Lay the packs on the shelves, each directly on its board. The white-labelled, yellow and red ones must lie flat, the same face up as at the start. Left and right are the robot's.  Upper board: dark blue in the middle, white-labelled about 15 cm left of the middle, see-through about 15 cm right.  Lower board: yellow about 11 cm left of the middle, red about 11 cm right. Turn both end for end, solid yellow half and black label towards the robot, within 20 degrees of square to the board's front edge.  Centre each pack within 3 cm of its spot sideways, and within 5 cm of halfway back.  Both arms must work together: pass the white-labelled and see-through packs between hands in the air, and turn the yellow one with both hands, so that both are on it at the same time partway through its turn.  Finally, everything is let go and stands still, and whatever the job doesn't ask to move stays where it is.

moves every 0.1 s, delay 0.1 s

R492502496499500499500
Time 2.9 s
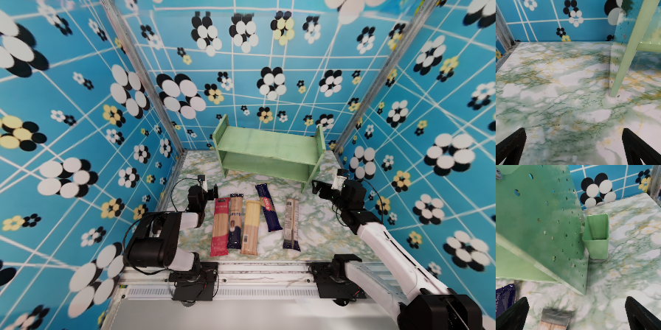C551 R591654348494547588596528492094 L443677361497540592600502502094

R485504493497500498500
R465509483494500497500
R452513474491502495500
R442517467488504494500
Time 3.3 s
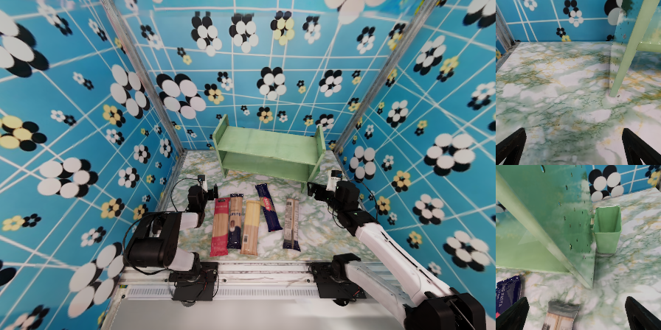C551 R582656345491550586597525496094 L443677361497540592600502502094

R444519465486508492500
R447516467487511491500
R448514469488513491500
R449514468489513492492
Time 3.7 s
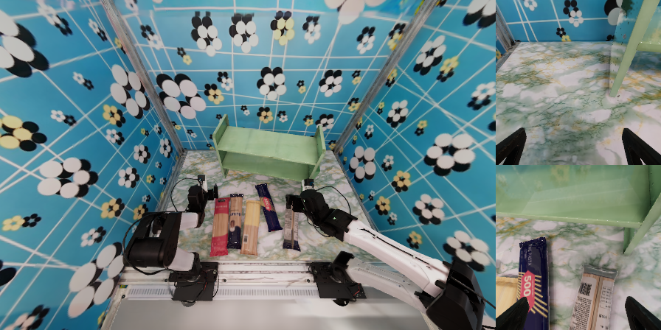C551 R556663333489564576599516500094 L443677361497540592600502502094

R448514468489513493492
R447514467489512493493
R446514467488510493500
R445515466488508494500
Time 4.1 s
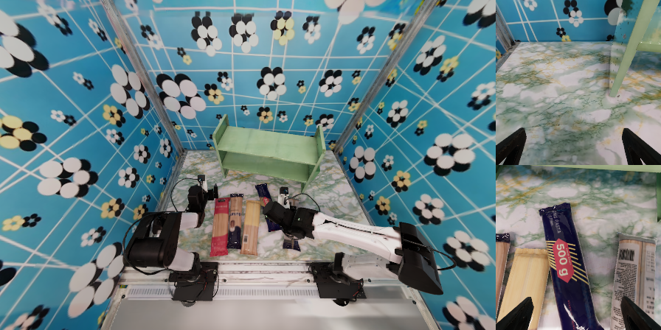C551 R532669322497575566600508496085 L443677361497540592600502502094

R445516465487507493500
R450516466488506494500
R456516468487504494500
R474513475490504494500
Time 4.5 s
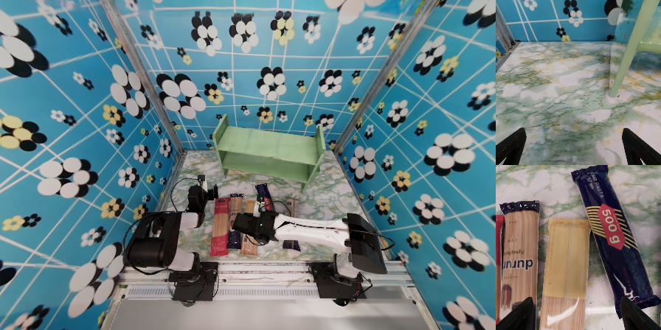C551 R509674312501582557600504492084 L443677361497540592600502502094

R486509481492503494500
R499506488495503494500
R504504493497502495500
R507503495498501495500
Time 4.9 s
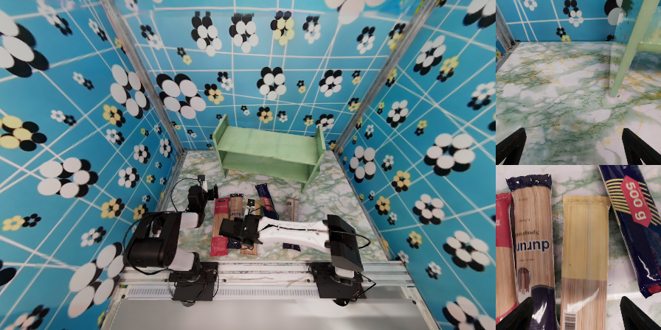C551 R502676307503586550599502490084 L443677361497540592600502502094

R506502497499501496500
R505502497500500496500
R504502498500500496500
R503501498500500496500
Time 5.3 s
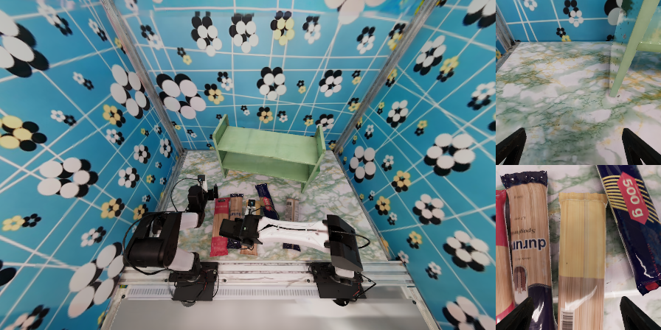C551 R503676307504587549599501489084 L443677361497540592600502502094

R502501499
hold
hold
hold
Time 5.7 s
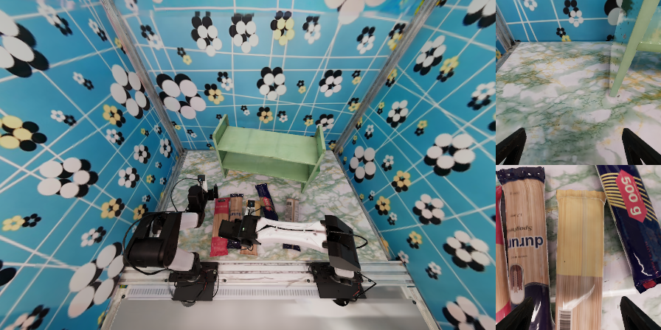C551 R503677306506587549599499489084 L443677361497540592600502502094

hold
hold
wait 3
R502506499500501501500
R504512497
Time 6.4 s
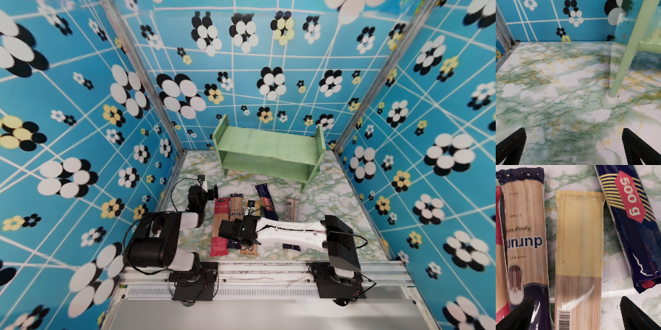C551 R503677306507587549599498489084 L443677361497540592600502502094

R506525496
R505534497
R501536499
R497535500
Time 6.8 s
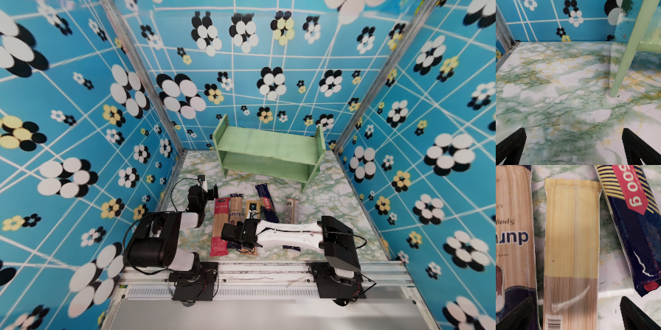C551 R506684305509587549599497489084 L443677361497540592600502502094

R496531500
R497526500
R497519500
R499515500
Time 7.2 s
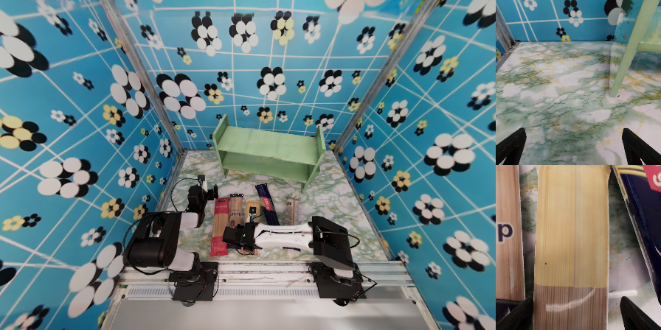C551 R505692305508587549599498489084 L443677361497540592600502502094

R500511500
R501508499
R502506499
R503506499
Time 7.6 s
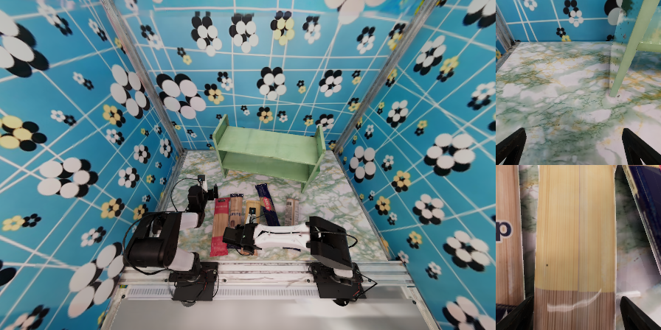C551 R504694305506587549599499488084 L443677361497540592600502502094

R503506499
R503506499
R503505499
R502503499
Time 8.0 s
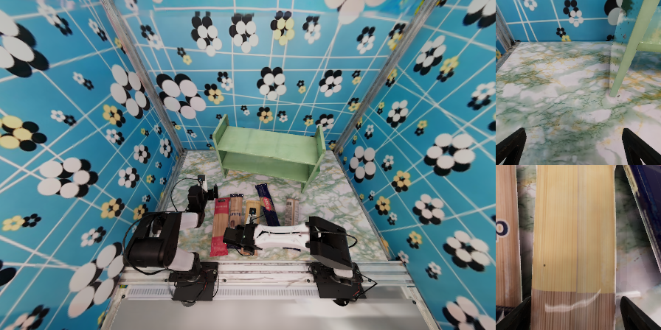C551 R505695305507587549599499488084 L443677361497540592600502502094

R501502500
hold
hold
hold
R501500499500501500465
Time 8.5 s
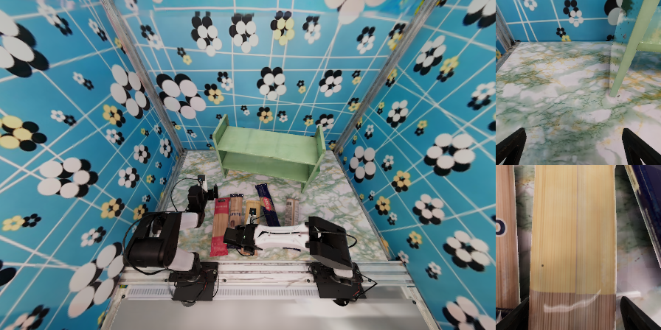C551 R505695305506587549599499488084 L443677361497540592600502502094

R501500500500501500465
R502500499499501499475
R502500499500501499475
R502500499500501499476
R501492499 L503498498501503502500
R501484500 L506497495501507504500
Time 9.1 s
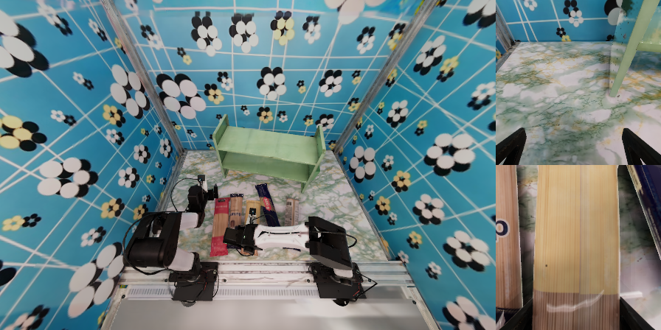C551 R505695305506587550599500488074 L443677361497540592600502502094

R502461500500499499490 L513492488503515509500
R501439501 L520486483506523514500
R508421504502489501490 L525480479509530517500
R515406509505480504490 L530479477511534520500
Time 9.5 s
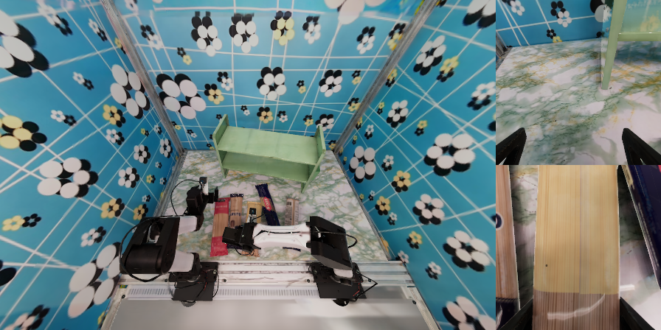C551 R506692303509589544599495489074 L446676357506538592599510489094

R525406513507471505490 L533480475512536521500
R531416516509466505490 L537482473513538521500
R532437516508463503490 L538483470515538521500
R527452512506460502490 L539485467516538520500
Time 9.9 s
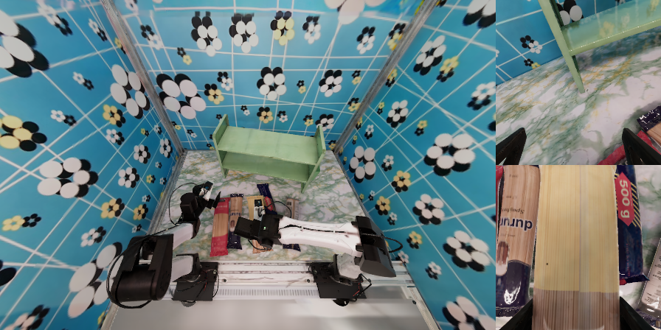C551 R515671304497590544599497513074 L453669351529531591587530462094

R520458508505458505490 L540486463517538519495
R514456506506457509490 L540486462518537519495
R513456505506457512490 L541486459520536518493
R512457503507456513490 L541488456521536517495
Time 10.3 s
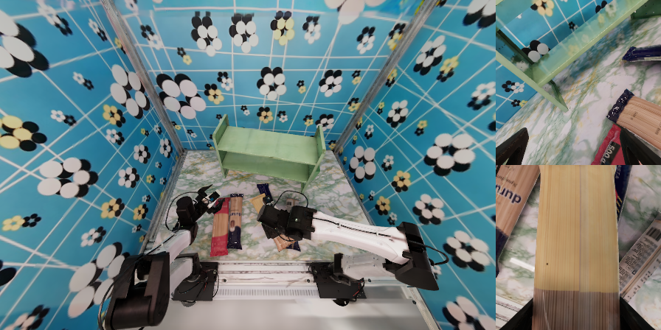C551 R529665304487592537589494546074 L463664341553523581563553443088

R512462501507455513490 L542490453522535515493
R512465498507455513490 L542491452523535514495
R509468495507454513490 L542491452524535513495
R507470493507453513490 L539490453525534512500
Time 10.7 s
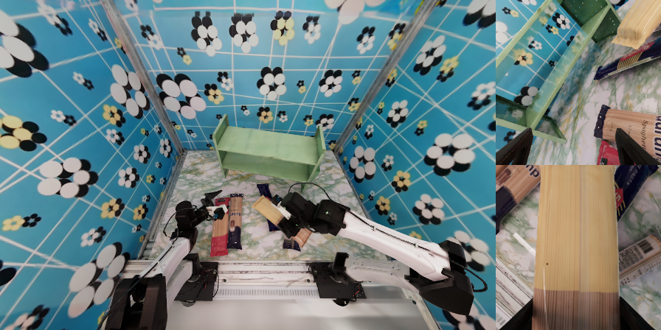C551 R540661304473593526568499573074 L475659329574516565534575443080

R502471491507452514490 L537490454526533509500
R498471489507451514490 L535490454526533508500
R494472488507454515490 L534490455527532505500
R491470489507457516490 L532486457530532503500
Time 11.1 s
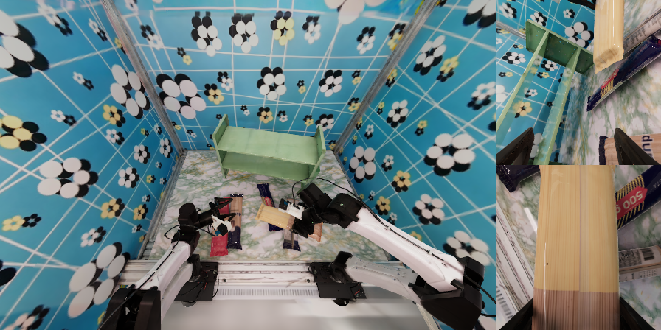C551 R548660302466594510539504592074 L486656317590511542510589456078

R487469493508465517490 L529485460530529501500
R483468497508473517490 L526486463528527499500
R481470499508481517490 L521488469525522498500
R480471501507487517490 L517488473522519497500
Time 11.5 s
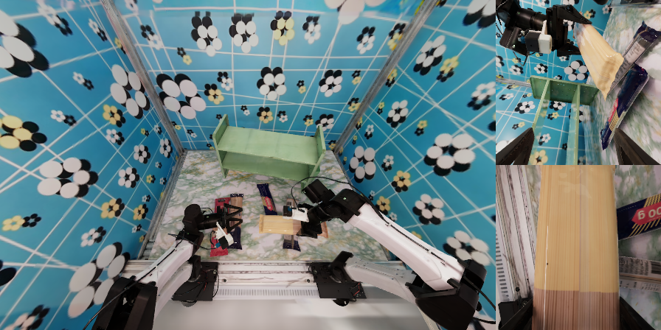C551 R551659298463593499513506599074 L495652306599504516499598480078

R480472503507491516490 L511490480517514497500
R480472504507493516490 L507491485513510498500
R479472505506494516490 L504494490508506499500
R479472505506494516490 L502497493505504499500
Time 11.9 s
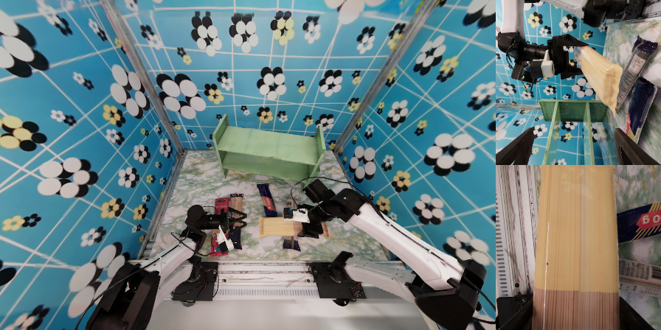C551 R551659298462593497507506600074 L499651301600501504499600495078

R481475504505495515490 L501497496503503499500
R485482502504496512490 L501498497502502499500
R489488500502498509490 L501499497
R493493499501499506490 L500500497
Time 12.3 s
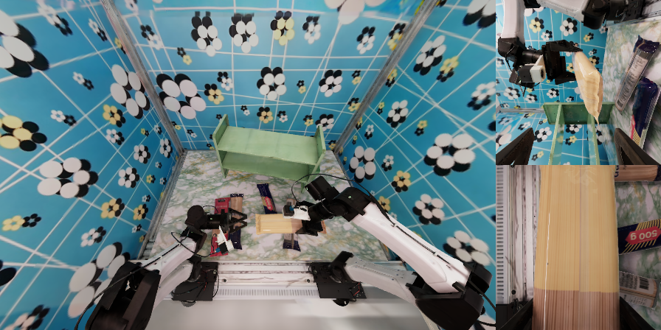C551 R547654299454589500503502600074 L499650301600500503500600499078

R495496500500500503490 L500500497
R497498501 L500501497
L500501498
hold
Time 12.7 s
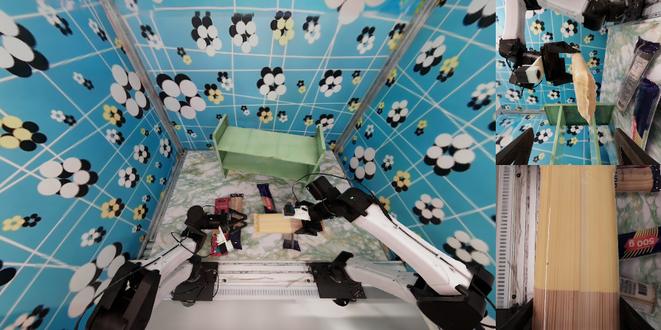C551 R546652299450587500502502600074 L499650300600500501500600499078

hold
hold
hold
L507501500500500500495
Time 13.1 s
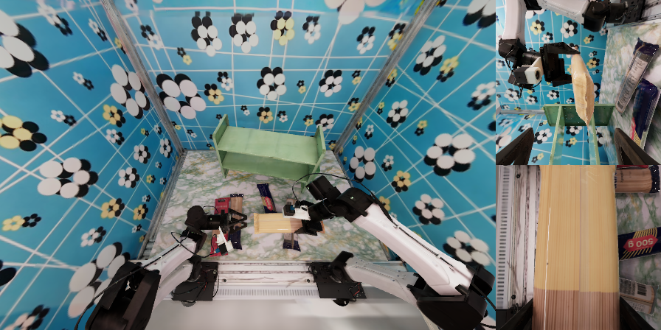C551 R546652299450587500502501600074 L499650300600500501500600499078

L515501500500500500495
L531503500500500498491
L544503505501497497494
L547500509503495496493
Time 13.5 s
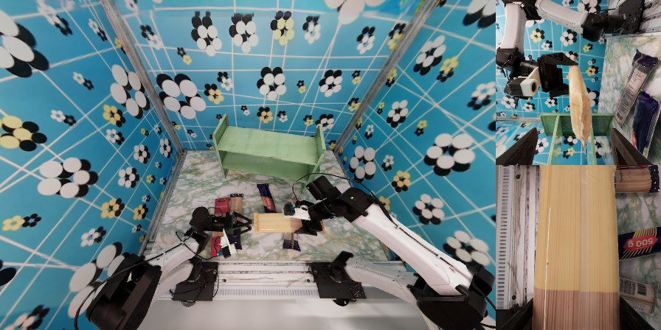C551 R546652299450587500503502600074 L505652295600500494500600496069

L544493516505491494495
L532484519508490492500
L523484518507490493500
L512486516506492494460
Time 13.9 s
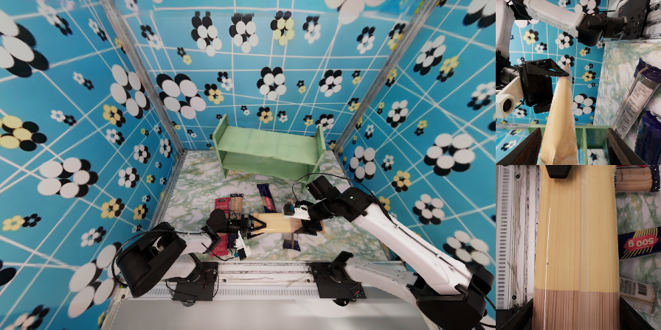C551 R546652299450587500503502600074 L518655295600500494500600494063

L506488513505494495460
L503491512503495497460
L503494510502496498472
L503493509502496498476
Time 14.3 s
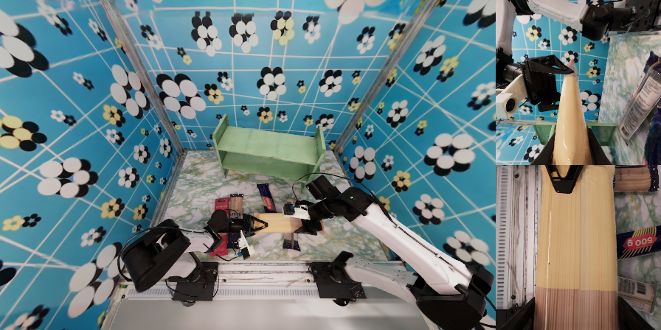C551 R546652300451587500503502600074 L520654296600498497502600497024

L503493509503496498476
L503493509503496498476
R500501499500497500490 L503493507503494498490
R500501499500495500490 L503494506503492498490
R500501500500490500490 L502494501502487498490
R498500500499485501490 L501494498502483498490
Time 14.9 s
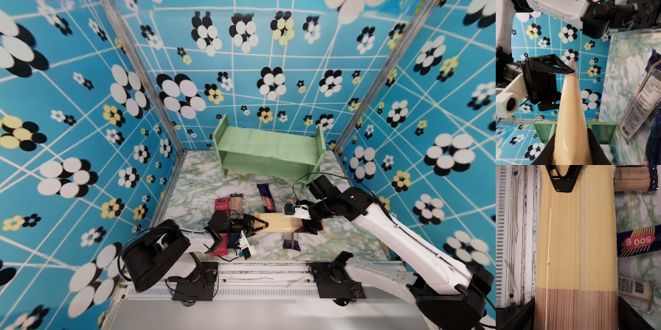C551 R547652300451587500501500600074 L521654296600497500503600497023

R496501500498480501490 L500495494502479499490
R495501500498478502490 L500496493502477499490
R495501499498478503490 L500496493503477499490
R495500498497479503490 L500496495503477499490
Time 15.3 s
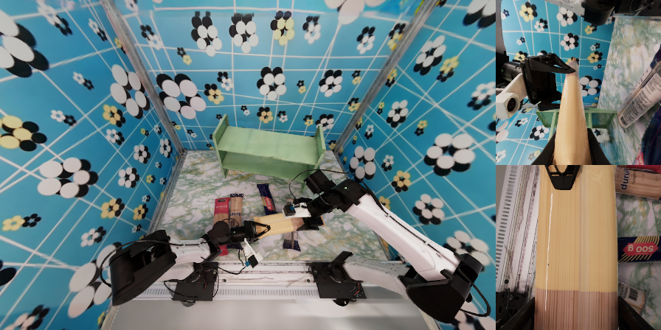C551 R547652302454588492483500599074 L522653293598498518503600497023

R495499497497483503490 L499496497504481499490
R495499496497487504490 L497496499504485499490
R495499494496493504520 L496496501504491499490
R496499492495496504520 L495496502503495499490
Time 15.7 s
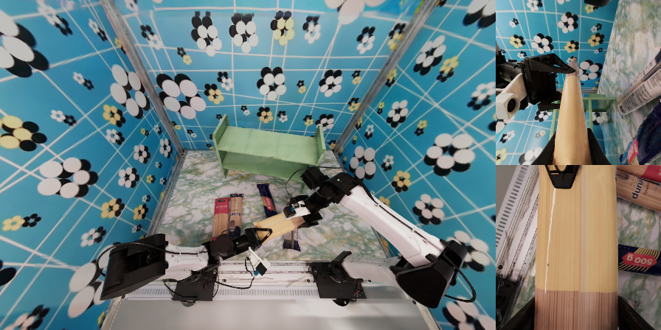C551 R547652303456589486467498594075 L523653291594498535502600499023

R497499492494498503517 L495495502502498498490
R504506490493499498500 L497485499504500494490
R508510489493499495500 L500469497506502488490
R509511489493500494500 L502459497507503484490
